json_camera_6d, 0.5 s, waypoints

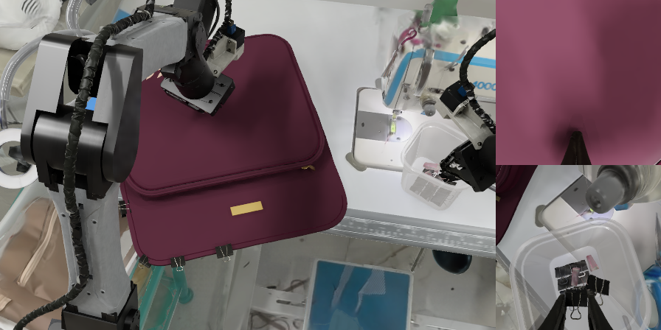R 313 -4 904, -34 11 93, 80 -48 35, 23. L -63 -98 983, 18 31 93, 82 47 -32, 0. Camera 821, 0 -58 -82
{"right": {"position": [0.313, -0.004, 0.904], "rotation": [-0.487, -0.870, -0.075, 0.804, -0.481, 0.351], "gripper": 0.023}, "left": {"position": [-0.063, -0.098, 0.983], "rotation": [0.536, -0.826, 0.172, 0.824, 0.468, -0.319], "gripper": 0.000}}

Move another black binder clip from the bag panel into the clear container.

{"right": {"position": [0.315, -0.017, 0.888], "rotation": [-0.491, -0.868, -0.074, 0.805, -0.485, 0.341], "gripper": 0.034}, "left": {"position": [-0.062, -0.094, 0.990], "rotation": [0.536, -0.826, 0.176, 0.824, 0.466, -0.324], "gripper": 0.000}}
